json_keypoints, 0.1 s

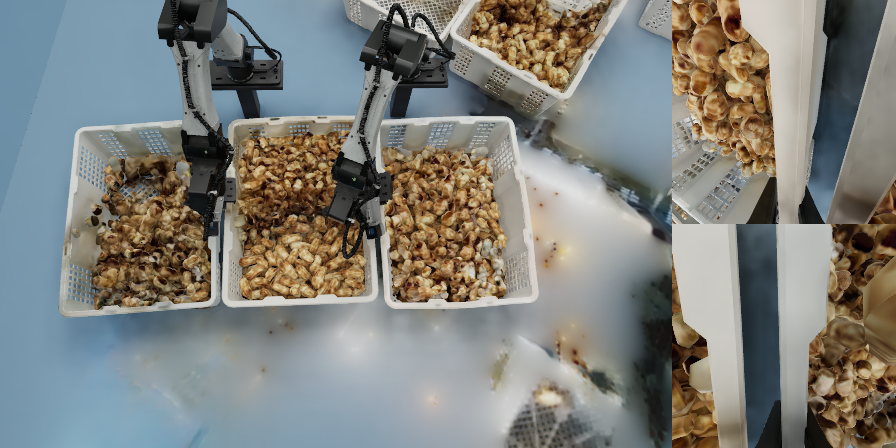R 351 -269 153, 22 -16 -96, 5 -98 17, 12. L 331 136 157, -6 44 -90, 1 -90 -44, 13. Camera 760 9 1292, -31 1 -95, 2 100 1
{"right": {"points": [324.6, -249.8, 268.6, 350.2, -252.9, 150.3, 351.8, -284.6, 155.9]}, "left": {"points": [338.4, 83.5, 264.2, 331.6, 121.4, 149.3, 331.3, 151.2, 164.0]}}

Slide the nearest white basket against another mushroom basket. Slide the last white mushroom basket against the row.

{"right": {"points": [325.0, -252.8, 278.4, 344.7, -259.1, 159.8, 345.7, -278.9, 162.7]}, "left": {"points": [329.9, 87.5, 281.2, 317.9, 121.2, 166.2, 317.6, 139.8, 173.4]}}
